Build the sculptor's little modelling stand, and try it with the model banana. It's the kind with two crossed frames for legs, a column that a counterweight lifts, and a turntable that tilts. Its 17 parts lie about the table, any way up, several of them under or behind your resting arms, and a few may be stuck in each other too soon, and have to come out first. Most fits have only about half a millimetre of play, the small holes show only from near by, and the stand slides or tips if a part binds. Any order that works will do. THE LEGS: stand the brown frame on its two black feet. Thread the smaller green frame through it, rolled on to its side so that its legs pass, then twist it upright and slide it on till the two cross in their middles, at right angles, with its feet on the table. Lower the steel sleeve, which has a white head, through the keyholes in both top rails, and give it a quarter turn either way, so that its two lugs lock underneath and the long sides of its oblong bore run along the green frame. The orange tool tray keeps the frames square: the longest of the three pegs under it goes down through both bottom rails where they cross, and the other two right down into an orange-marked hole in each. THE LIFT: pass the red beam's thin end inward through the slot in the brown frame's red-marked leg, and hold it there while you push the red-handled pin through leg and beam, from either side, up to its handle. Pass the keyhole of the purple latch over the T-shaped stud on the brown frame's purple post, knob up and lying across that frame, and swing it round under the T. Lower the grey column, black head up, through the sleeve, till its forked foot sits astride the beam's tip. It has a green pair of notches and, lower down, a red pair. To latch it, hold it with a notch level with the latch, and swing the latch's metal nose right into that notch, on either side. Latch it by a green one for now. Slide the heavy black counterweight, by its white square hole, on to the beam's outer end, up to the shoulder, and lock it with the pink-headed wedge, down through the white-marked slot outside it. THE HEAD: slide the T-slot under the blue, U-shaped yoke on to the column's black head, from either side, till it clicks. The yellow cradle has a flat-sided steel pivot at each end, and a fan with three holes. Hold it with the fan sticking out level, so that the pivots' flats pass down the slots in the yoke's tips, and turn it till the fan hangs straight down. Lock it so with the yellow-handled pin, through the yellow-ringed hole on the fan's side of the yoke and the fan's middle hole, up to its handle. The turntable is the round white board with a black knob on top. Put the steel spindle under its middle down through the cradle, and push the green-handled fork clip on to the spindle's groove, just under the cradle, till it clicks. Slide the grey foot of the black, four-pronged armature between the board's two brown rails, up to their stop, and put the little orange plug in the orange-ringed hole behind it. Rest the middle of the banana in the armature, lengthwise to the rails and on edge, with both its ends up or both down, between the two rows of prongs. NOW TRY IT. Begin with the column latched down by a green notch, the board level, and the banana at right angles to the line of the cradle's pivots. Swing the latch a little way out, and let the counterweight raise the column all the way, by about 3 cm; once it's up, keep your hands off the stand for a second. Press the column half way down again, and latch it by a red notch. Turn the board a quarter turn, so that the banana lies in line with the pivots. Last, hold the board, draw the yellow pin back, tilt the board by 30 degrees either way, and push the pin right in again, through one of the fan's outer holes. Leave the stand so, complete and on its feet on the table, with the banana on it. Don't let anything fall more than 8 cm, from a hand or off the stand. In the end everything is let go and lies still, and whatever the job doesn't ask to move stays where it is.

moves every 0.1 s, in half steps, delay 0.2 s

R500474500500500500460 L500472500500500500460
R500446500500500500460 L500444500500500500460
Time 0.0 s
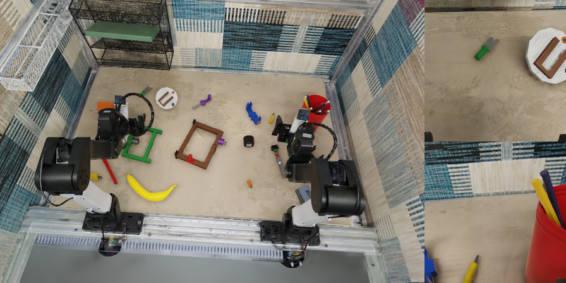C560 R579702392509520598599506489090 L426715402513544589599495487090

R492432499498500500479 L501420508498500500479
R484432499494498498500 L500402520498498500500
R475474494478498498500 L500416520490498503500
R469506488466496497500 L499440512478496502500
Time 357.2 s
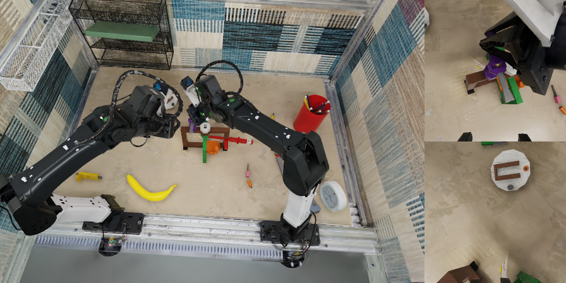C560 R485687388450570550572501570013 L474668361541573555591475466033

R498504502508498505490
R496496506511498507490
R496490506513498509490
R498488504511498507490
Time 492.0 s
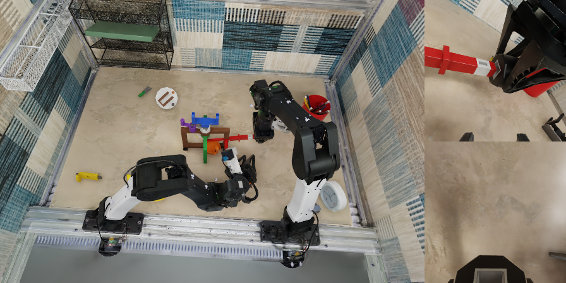C560 R551716379504600503502503400042 L539714356541513590574437476030

R490506503
R494506502
R496504502
hold
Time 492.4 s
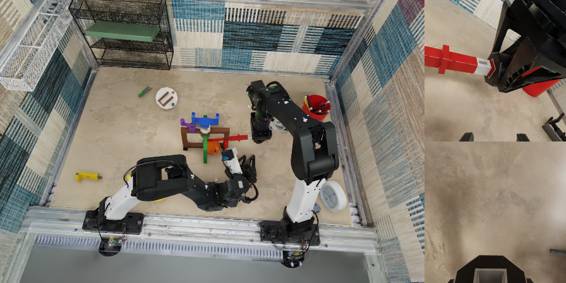C560 R550716379505600503502503400042 L539714356541514590574437476030

hold
hold
hold
hold
hold
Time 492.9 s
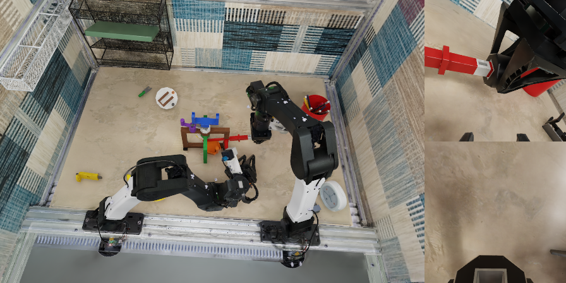C560 R550717379505600503501503400042 L539715356541514590574437476030

hold
hold
hold
hold
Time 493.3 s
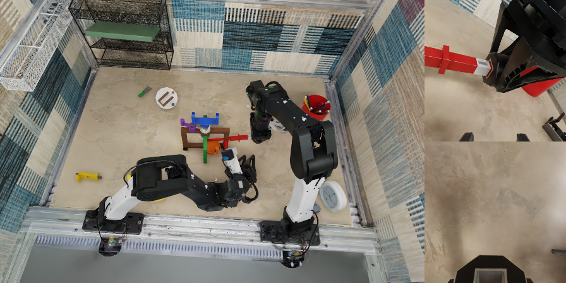C560 R549717379505600503501503400042 L539715356541514590574437476030

hold
R492502499
R484502499
R480504502
R480504502
R482504501
R482502501
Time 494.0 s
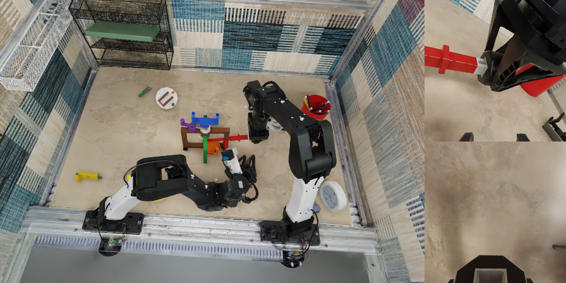C560 R547717379505600503502503400042 L539715356541514590574437476030

R484502499
R490502501
hold
hold
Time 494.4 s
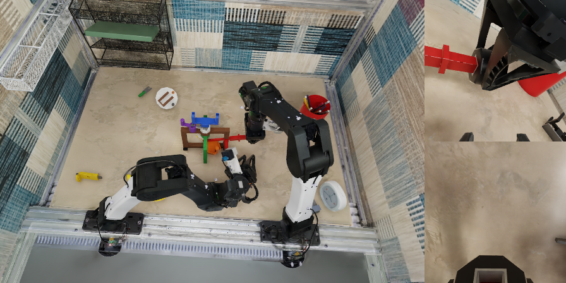C560 R544717379505600502502502400042 L539715356541514590574437476030

hold
hold
R490502503
R480506504500498500490
R474506502
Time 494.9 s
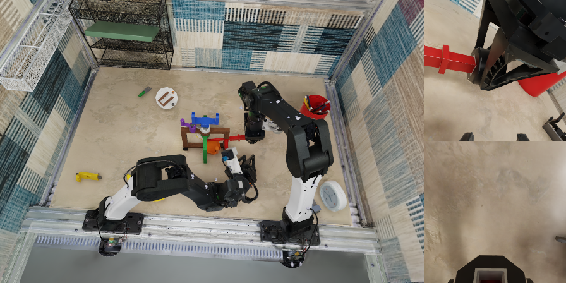C560 R544717379505600502501502400042 L539715356541514590574437476030

R472506502
R476504502
R484504501
R488502503
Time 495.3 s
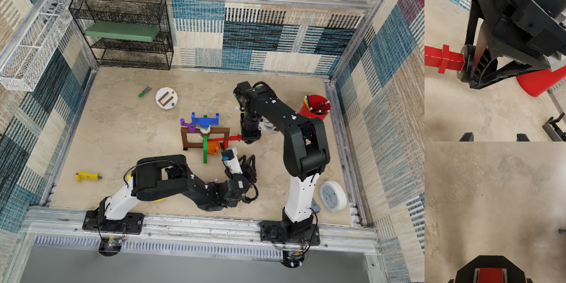C560 R540718379505600502502502400042 L539715356541514590574437476030

R486502501
R482504501
R482504501
R488502501
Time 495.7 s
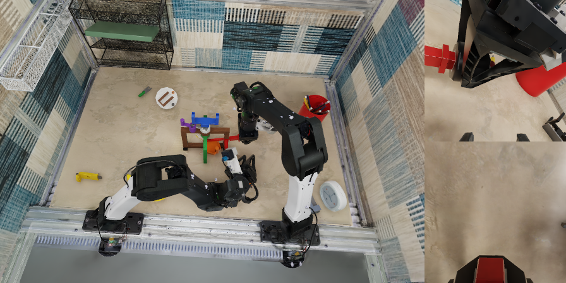C560 R538718379505600502502502400042 L539715356541514590574437476030

R496500502
R496502502
R496502502
R496502502
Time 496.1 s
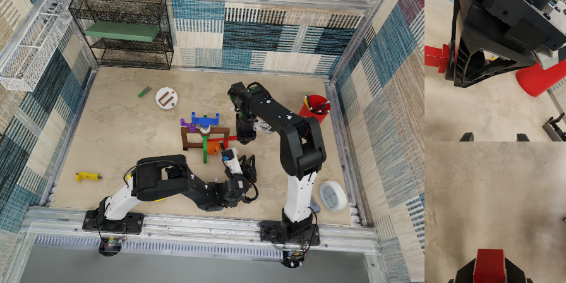C560 R537719379505600502502502400042 L539715356541514590574437476030

R496502502
R496500502
R496500502
R496500502
R496500502
R496502502
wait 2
R498500500500500502521
R500500498500500500521
R500500498500500500519
R507502493
R513502491494502498500
R515502491494502498500
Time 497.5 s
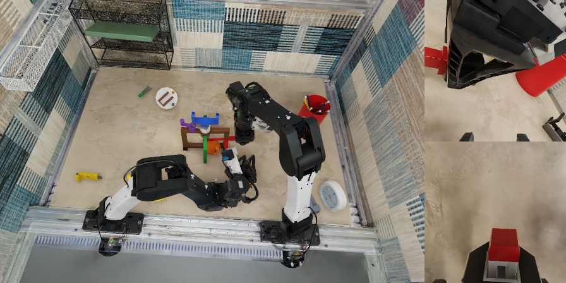C560 R535718380504600505503505400062 L539715356541514590574437476030

R515492489494502496500
R515482489494502496500
R513452489
R511428491
R513440489
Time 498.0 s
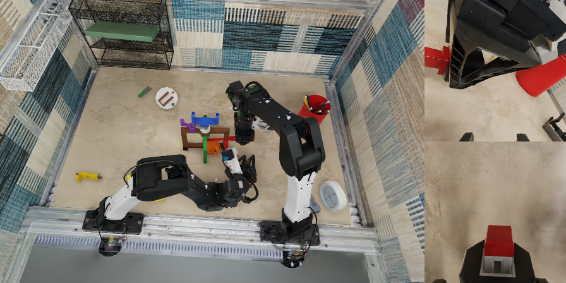C560 R535717380504600504503504400062 L539715356541514590574437476030

R515464485
R518488478494502496500
R515492483
R513492489
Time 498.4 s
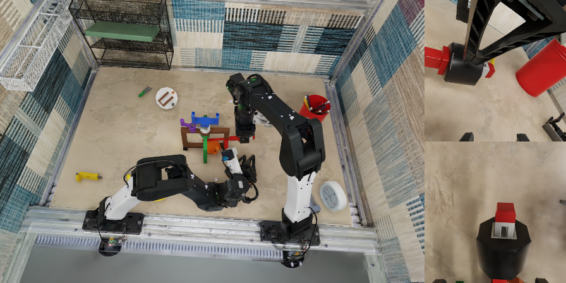C560 R535709380504600504503504400062 L539715356541514590574437476030

R513492489
R511492491
R509492493
R506496496
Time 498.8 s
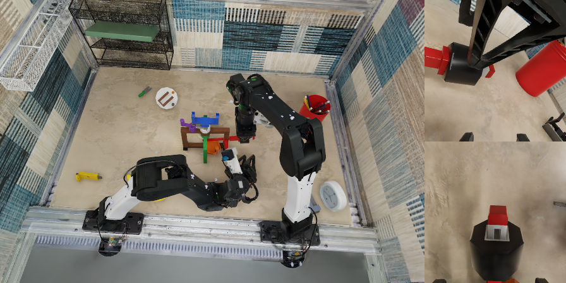C560 R535709379505600502502502400062 L539715356541514590574437476030

R504500498
hold
hold
hold
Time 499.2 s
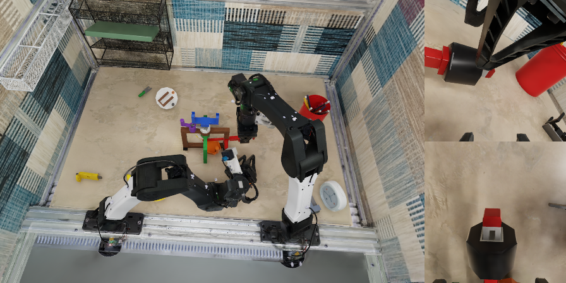C560 R536708379505600502502502400062 L539715356541514590574437476030

hold
L486474495503502508500
L471448488507502517500
R500500500 L461428483510502521500
L453402488510502521500
L447398490512502521500
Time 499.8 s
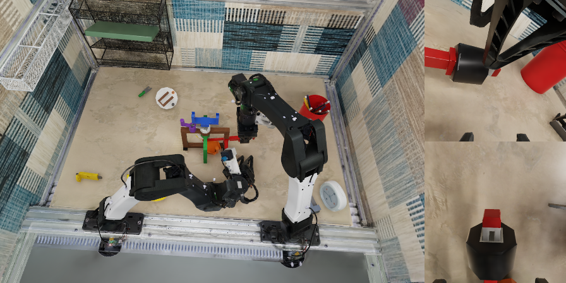C560 R536708379505600502502502400062 L537714355541515590578443475030

L445418494510500523500
L440432501508500529500
L434440505507500532500
L434446507506500530500
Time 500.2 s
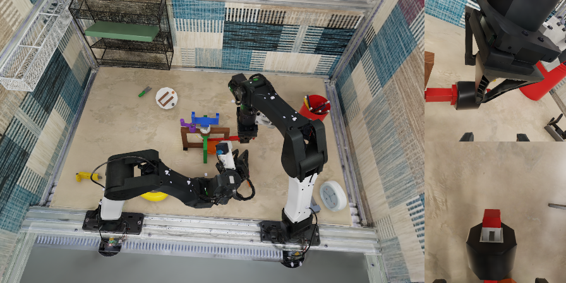C560 R536708379505600502502502400062 L530699354541514590582450470030

R504478478504486496500 L423440514507502532500
R509456457507472491500 L410438523505502536500
R508448445511464489500 L402444528501502536500
R502450444513458487500 L406450528499504532500
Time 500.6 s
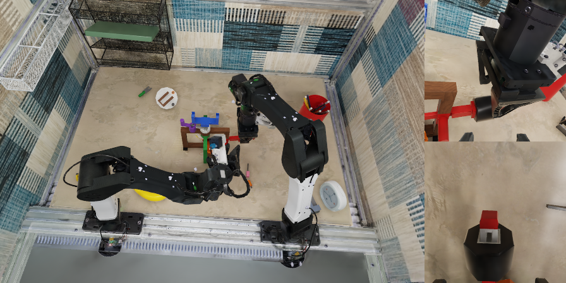C560 R537707377506600502503502400062 L521690355540517590587463468030

R500466450511460485500 L418470523497504532500
R500482454509460483500 L417488521493504533500
R501488458509460483500 L417494521489504533500
R499490462509462485500 L417492519488504527500
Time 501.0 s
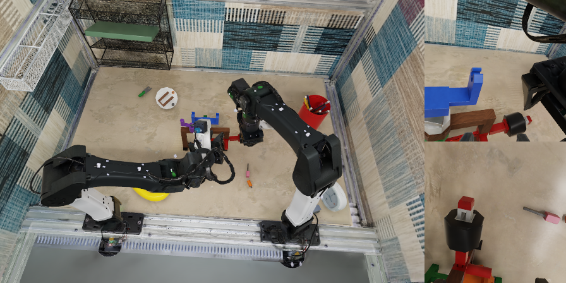C560 R537699368509599511521509403062 L507680360537521590591474469030

R499490466511462485472 L413490517486504523500
R497492468513462485472 L413490515484502521500
R498496470513462487485 L417492515483502519500
R496498474513462487500 L415492511481500516500
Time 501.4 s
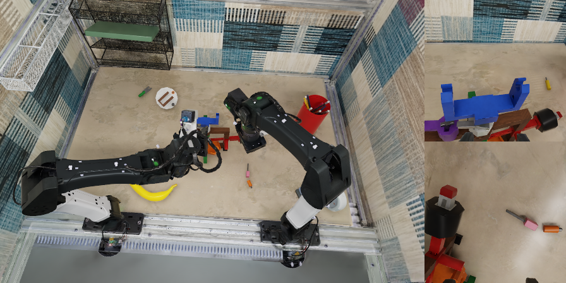C560 R538698360513598515538509408041 L494678364534531589594483470030

R496500476515462487500 L414486509481500514500
R494502478515464487500 L412482507481500510500
R494504480515464487500 L412484501479498508500
R495506484515464489500 L411488493477496508500
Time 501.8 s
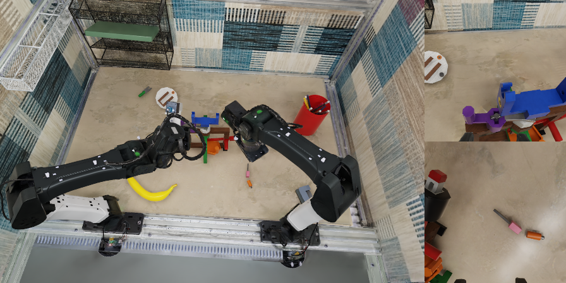C560 R538698353516596522554510417034 L480678368528542586596489475030

R493508485517464489500 L411492489477496508500
R492504495513472491500 L437494487482500505500
R492506497515472491500 L434498483482498503500
R494510496515472491500 L430498478480496504500
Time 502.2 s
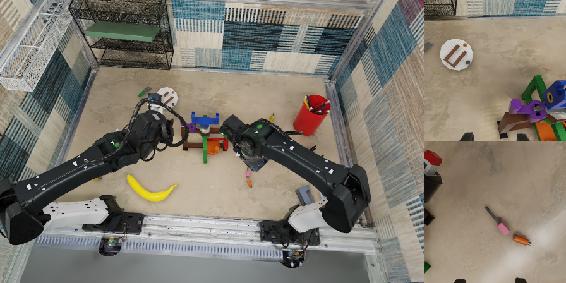C560 R538699347517594529568510427034 L466676369521552583598491481030

R493514489515466489500 L414496479478492504500
R492506497513474493500 L438488481484496501500
R488508499515474493500 L440496475484496501500
R490514497517470491500 L435504469480496504500
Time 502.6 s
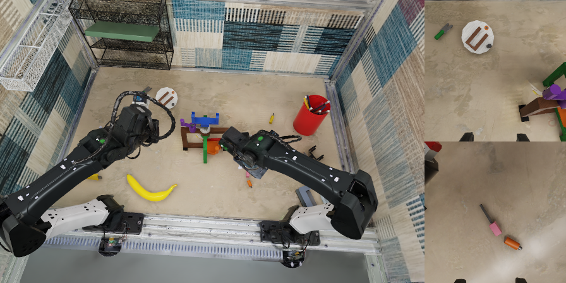C560 R539702344517592535577510437034 L454678368515562577599492487030

R489522491517466489500 L419506468478492506500
R491524493517466491500 L419508464479492508500
R488524499519466490500 L425516462479496512500
R488526499519466490500 L429524462479498514500
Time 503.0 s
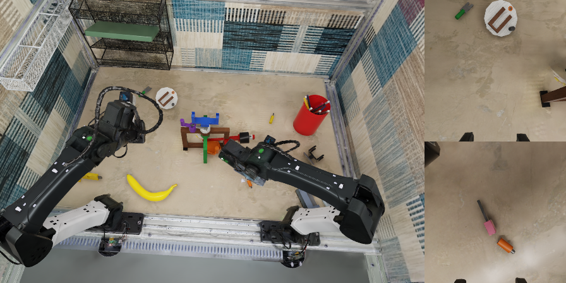C560 R539705340516590541586508449034 L442680365508571570600494494030

R486534499523462490500 L453514470487502509500
R484538499523460490500 L478504478494506504500
R484530503521466492500 L497496484500508500500
R481522510520472494500 L499494490
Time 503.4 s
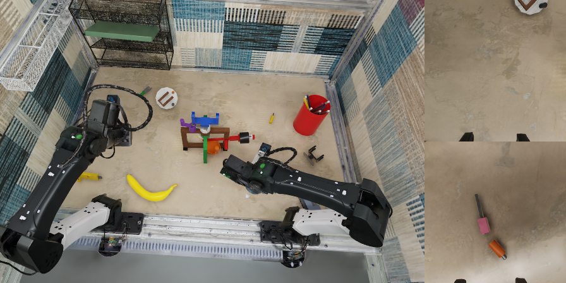C560 R540712337513586549594505465034 L432684361501578563600500498030

R479518514520478498500 L497494492
R481518512516480499500 L498494494
R481514512514482499500 L498494494
R481508512514484499500 L498498496
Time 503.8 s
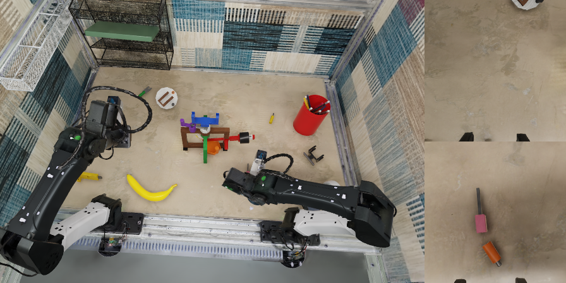C560 R541718335510583555598503478034 L432683360503578562600500495030

R481508510514486499500
R483510509512486499500
R485510509512488499500
R485504509510490501500
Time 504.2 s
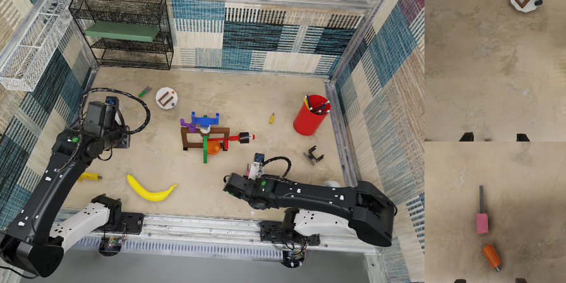C560 R540721335508581559599501484034 L432683360503578563600500495030

R485498509510492501500
R483494509508494501500
R485494509508494501500
R487494507506494502500
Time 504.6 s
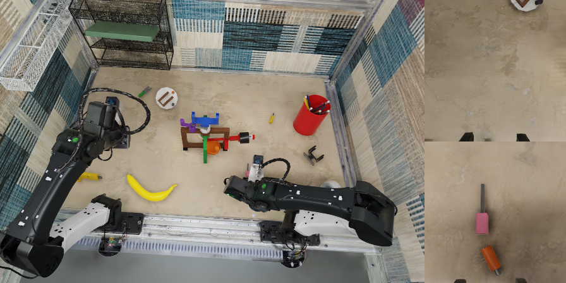C560 R540722335507579560599501487034 L432683360503578563600500495030

R487496507506496502500
R490496505504496502500
R492498505
hold
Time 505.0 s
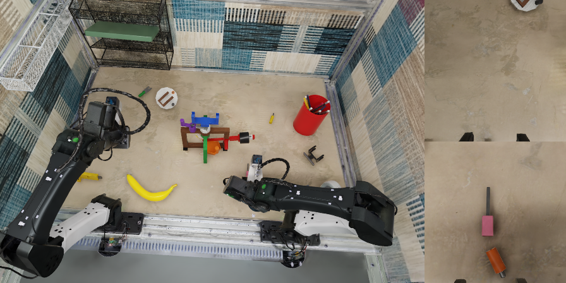C560 R539722336505578562599502489034 L432683360503578563600500495030

hold
hold
hold
hold
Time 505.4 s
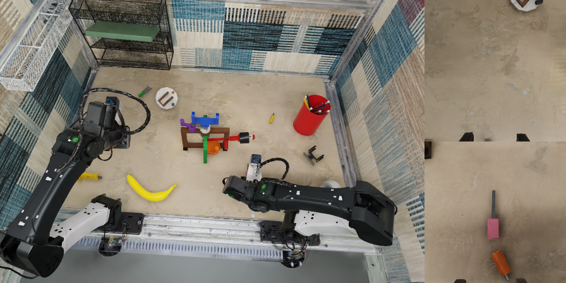C560 R538722336504578563599503490034 L432683360503578563600500495030

R503522516
R504538530
R505538532
R492532529500498504500
R480524528501496508500
